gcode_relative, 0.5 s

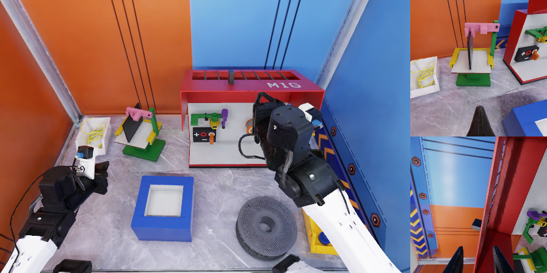R 325 -204 476, 100 2 -8, -7 -12 -99, 36. L 298 249 239, 91 -25 -34, -26 -96 0, 0. Camera -127 -58 873, 65 -1 -76, -1 -100 0

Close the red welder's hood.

T1 G91 G1 X31.8 Y1.6 Z-1.7 A3.8 B1.0 C-0.7 S35.7
